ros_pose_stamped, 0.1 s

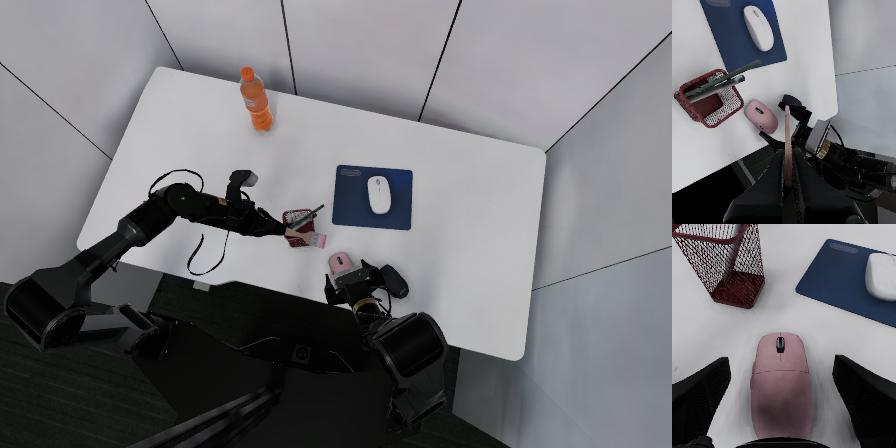R 248 -101 53, 63 46 -62, 59 -81 0, 89. L 266 54 254, 14 -73 -67, -16 -69 71, 5. Camera 51 -123 1105, 28 7 -96, 24 -97 0
right_pose: {position: {x: 0.2482, y: -0.1012, z: 0.0531}, orientation: {x: -0.857, y: -0.280, z: -0.413, w: 0.132}}
right_gripper: {position: 0.0889}
left_pose: {position: {x: 0.2656, y: 0.0538, z: 0.2537}, orientation: {x: 0.913, y: -0.044, z: 0.095, w: 0.393}}
left_gripper: {position: 0.0053}

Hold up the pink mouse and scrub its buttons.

right_pose: {position: {x: 0.2557, y: -0.0928, z: 0.0267}, orientation: {x: -0.858, y: -0.285, z: -0.406, w: 0.135}}
right_gripper: {position: 0.0902}
left_pose: {position: {x: 0.2655, y: 0.0539, z: 0.2535}, orientation: {x: 0.913, y: -0.045, z: 0.095, w: 0.393}}
left_gripper: {position: 0.0000}
